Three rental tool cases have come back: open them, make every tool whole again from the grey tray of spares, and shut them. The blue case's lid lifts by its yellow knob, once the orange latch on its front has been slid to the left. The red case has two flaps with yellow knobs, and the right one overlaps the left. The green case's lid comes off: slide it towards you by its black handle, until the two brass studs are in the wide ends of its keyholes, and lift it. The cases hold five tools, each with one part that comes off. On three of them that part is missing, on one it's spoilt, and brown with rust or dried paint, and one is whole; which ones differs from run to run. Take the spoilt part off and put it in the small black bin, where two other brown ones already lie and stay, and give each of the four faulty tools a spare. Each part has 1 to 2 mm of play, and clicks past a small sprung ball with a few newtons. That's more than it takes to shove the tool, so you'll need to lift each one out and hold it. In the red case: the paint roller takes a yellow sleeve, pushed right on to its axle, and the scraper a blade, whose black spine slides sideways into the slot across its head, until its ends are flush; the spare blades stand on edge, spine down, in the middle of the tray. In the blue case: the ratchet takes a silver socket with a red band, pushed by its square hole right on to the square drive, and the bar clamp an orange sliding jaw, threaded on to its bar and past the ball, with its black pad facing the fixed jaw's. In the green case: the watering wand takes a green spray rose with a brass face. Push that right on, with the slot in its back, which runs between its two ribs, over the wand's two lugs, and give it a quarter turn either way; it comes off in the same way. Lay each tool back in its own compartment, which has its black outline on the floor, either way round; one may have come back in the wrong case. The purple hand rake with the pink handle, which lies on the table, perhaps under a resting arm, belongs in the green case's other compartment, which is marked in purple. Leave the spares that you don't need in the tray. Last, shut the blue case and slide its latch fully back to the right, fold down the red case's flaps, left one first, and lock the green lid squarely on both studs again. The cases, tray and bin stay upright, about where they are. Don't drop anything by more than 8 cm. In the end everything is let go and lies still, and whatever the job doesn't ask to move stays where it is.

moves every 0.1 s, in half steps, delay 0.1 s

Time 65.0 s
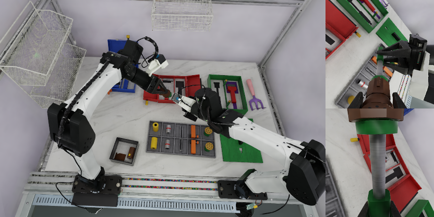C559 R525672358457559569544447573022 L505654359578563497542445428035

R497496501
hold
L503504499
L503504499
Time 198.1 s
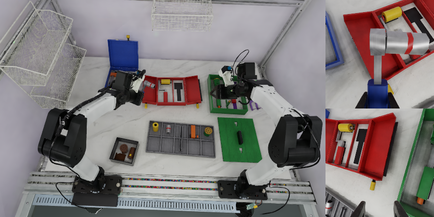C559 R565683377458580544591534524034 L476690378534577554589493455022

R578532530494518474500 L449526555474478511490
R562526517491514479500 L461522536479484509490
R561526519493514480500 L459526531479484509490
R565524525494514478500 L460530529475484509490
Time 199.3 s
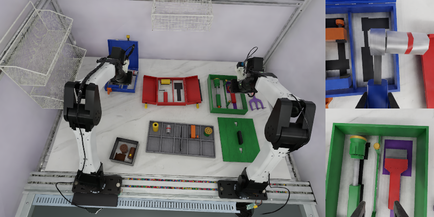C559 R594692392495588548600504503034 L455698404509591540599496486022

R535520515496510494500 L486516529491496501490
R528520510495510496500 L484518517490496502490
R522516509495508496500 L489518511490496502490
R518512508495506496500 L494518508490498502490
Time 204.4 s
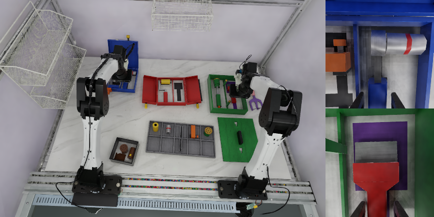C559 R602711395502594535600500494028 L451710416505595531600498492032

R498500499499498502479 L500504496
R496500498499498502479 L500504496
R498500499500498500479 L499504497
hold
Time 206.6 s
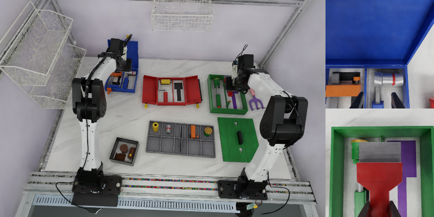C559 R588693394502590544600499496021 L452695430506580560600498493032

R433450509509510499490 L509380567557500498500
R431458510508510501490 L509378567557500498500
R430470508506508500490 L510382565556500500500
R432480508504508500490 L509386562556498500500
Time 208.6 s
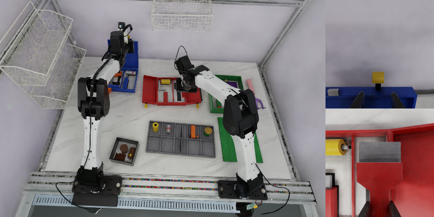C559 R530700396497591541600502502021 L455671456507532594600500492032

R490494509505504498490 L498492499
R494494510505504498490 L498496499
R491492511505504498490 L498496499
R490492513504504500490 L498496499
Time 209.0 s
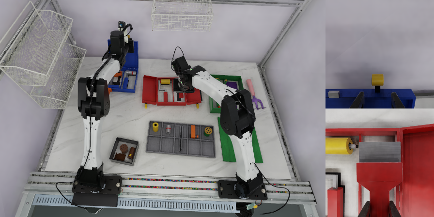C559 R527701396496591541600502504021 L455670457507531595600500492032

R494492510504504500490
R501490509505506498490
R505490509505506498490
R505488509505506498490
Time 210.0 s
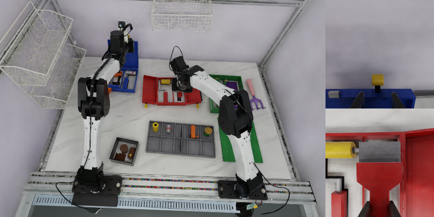C559 R526701397497590543600502502021 L455670456507531595600500492032

R501496503
R499496502
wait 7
R502520501496500498490 L499498523506500500500
R502544501493500495490 L498502547512498498500
R500558500492500494490 L498510551513498499500
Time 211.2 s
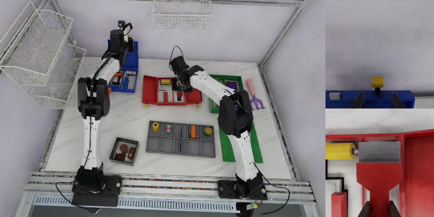C559 R526700398498590543600502502021 L455666458507529596600500492032

R502572496488500493490 L500554541
R503562497490500494490 L501586524491500501500
R503544499493500497490 L500582515488500502500
R500524500 L501566509490500502500
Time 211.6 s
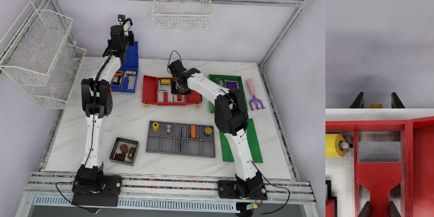C559 R526709397500592538600499501021 L456663463507521597600500493032

R500512500 L501554507493500501500
R498510499 L501552509493500501500
R501514498 L499554508493500501500
R499514497498500499514 L500550506493500501500
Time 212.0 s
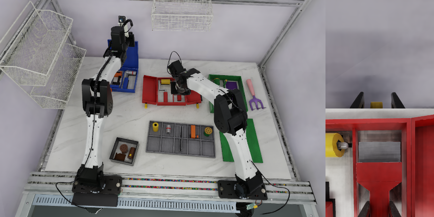C559 R526710397500592538600499501021 L456665464507522597600500492032

R499514497498500499513 L500540504
R499514497498500499512 L499520502497500501469
R503514497 L500504500500500500469
R504514495 L500498500500500500486
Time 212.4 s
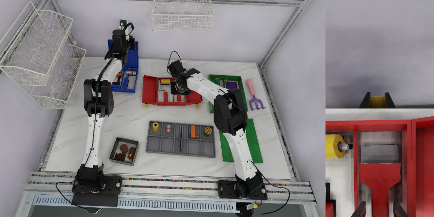C559 R526710398500592539600499501033 L456671464507525597600500493015

R502510494 L500498500500500500486
R502506496 L500498500500500500486
R502506496 L500488474496500498490
R502504496 L501478451492500499490
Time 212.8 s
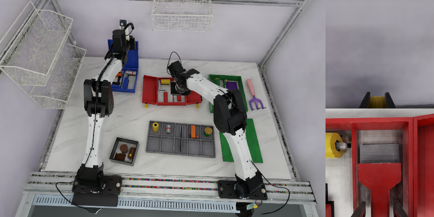C559 R526711398500592538600499501033 L456671464507525597600500493016

R502504496 L500472426487500499490
R502504496 L497472414480500500490
R502502496 L496478412480498500490
R502504496 L494486409480498500490
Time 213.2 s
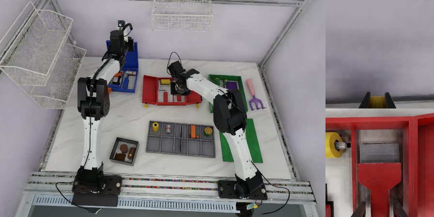C559 R526711398500592538600499501033 L455667455507528596600501493016

R502504496 L493492406481498499490
R503504497 L492498406481498499490
L492504406483498499490
L492510406483498499490
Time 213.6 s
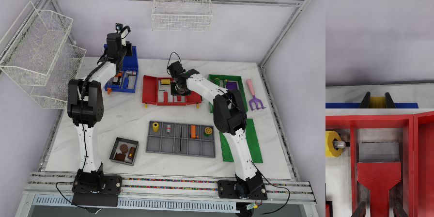C559 R526711397501593538600499501033 L454665442507534594600501493016

L492516406481498499490
L491522407481498499490
L493528408481498499490
L493534408481498499490
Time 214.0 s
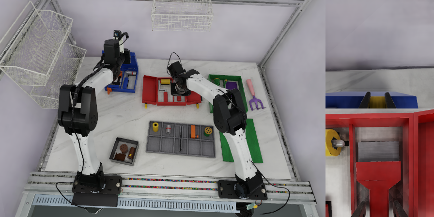C559 R526711397501593538600499501033 L453666429506540591600501493016

L494540411480498500490
L493544413480498500490
L493550417478498500490
L495554418478498500490
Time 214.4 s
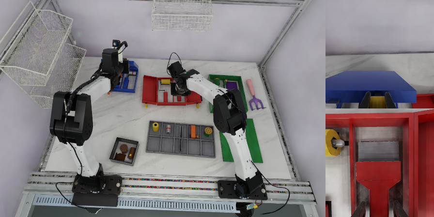C559 R526711397501593538600499501033 L452672417506547588600501493016

L495558422478498500490
L495562424478498500490
L496564431478498500490
L496564436478498500490
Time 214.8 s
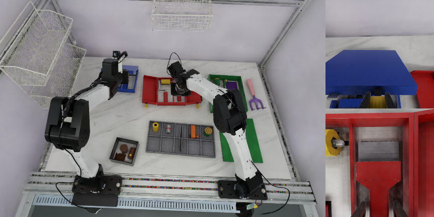C559 R526711397501593538600499501033 L452682406506556583600501493016

L498564443479498498490
L500564448481498499490
L501560457481498499490
L500558463483498499490
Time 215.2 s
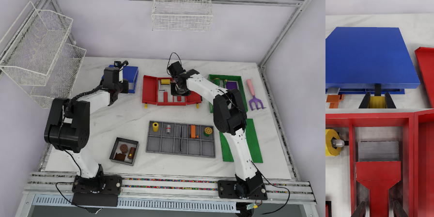C559 R526711397501593538600499501033 L451693399505564577600501492016

L502556468483498499490
L503546473486498498490
L502542475486498498490
L501538477487498499490
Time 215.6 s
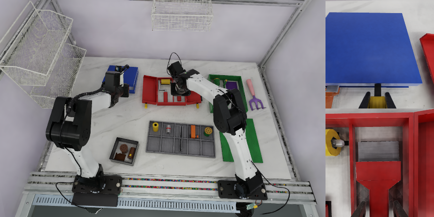C559 R526711397501593538600499501033 L451699397505568573600501492016

L501540477487498499490
L501540477487498499490
L500536478487498499490
L500534478487498499490
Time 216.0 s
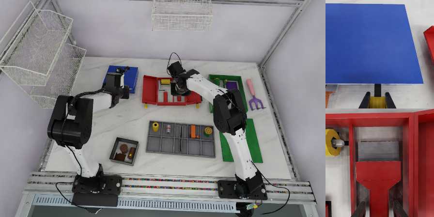C559 R526711397501593538600499501033 L451702396505570571600501492016

L500534478487498499490
L500534478489498500490
L500528478490498498490
L501522481492498499490
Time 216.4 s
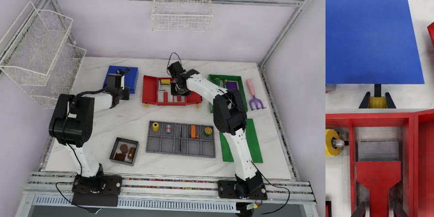C559 R526711397501593538600499501033 L451705395505572569600501492016

L501518481492498499490
L501518481492498499490
L501518481492498499490
L501518481492498499490
L501518481492498499490
L501518481492498499490
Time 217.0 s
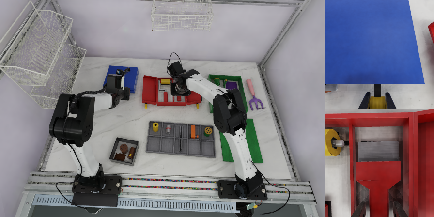C559 R526711397501593538600499501033 L451705395505572569600501493016

L501516481492498499490
L500512485494498500490
L500508489
L499504493
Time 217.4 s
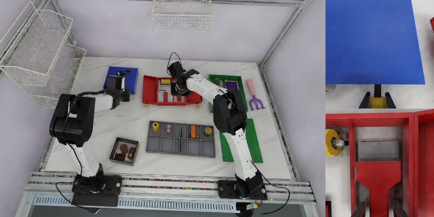C559 R526711397501593538600499501033 L451707394504573568600501493016

L500502496
hold
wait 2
R498484499 L499500497498500499517
R498470499504500502500 L499500497498500499517
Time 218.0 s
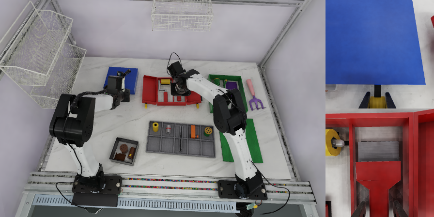C559 R526711397501593538600499501033 L451707393504574567600500493016

R500444500508500506500 L498484484503502499515
R501418503512500507500 L500452489513504499500
R512402503514496508500 L488418493522508500500
R519394506513494510500 L475390503529512499500
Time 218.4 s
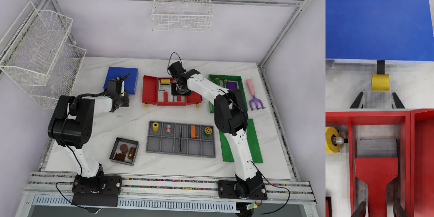C559 R526709396500592538600499501033 L450710386504579561600499495032

R547410502507492505500 L455404520532512500500
R570428499501490503500 L436430530531512504500
R584444491496488498500 L429458535530512506500
R583450489494488498500 L433484531525508508500
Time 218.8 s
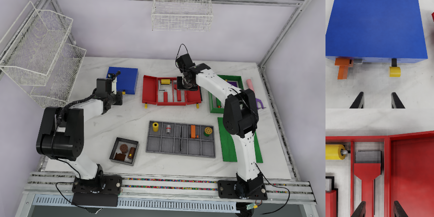C559 R534698398498591541600501503033 L442701384506574567600497495032

R573444491498490499500 L438496530523506507500
R566442493499490502500 L440512529520502508500
R549450492499490502500 L453510530518502508500
R554452494501490503500 L472496532518506508500
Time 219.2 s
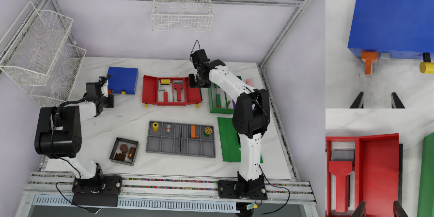C559 R547693398499592539600500504033 L432706383504574567600497498032

R563456494499490502500 L487474536520508508500
R573454496499492502500 L494464541523508507500
R582452500502492501500 L493466538520508508500
R582454500502492501500 L494468536520508508500
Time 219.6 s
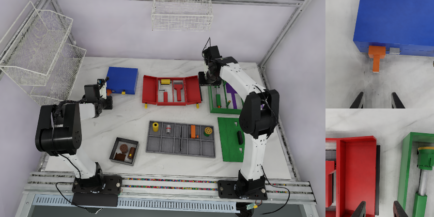C559 R559690398499593538600500505033 L430709383503574567600497498032

R579456498504490502500 L493468534518508508500
R577462497502490501500 L493470532517506505500
R579468498502490501500 L494476526514504504500
R579470498501490503500 L497480523510502502500
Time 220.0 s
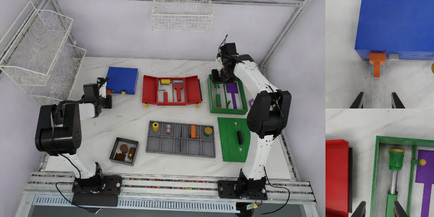C559 R574688399499593537600499504033 L430707385504571571600500495032

R548470498503490503500 L499484517508500501500
R548470500505490504500 L500488511
R552470504506490502500 L500496504
R566470508506490502500
